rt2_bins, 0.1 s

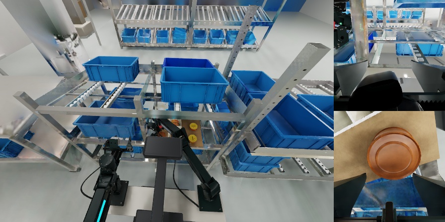R 448 74 -14, 7 14 -99, -91 41 -1, 83. L 245 255 259, 100 -3 -9, 3 100 -1, 84. Camera -113 -30 951, 65 3 -76, 5 -100 0

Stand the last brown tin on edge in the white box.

0 128 128 128 128 128 128 0 128 128 128 128 128 128 0
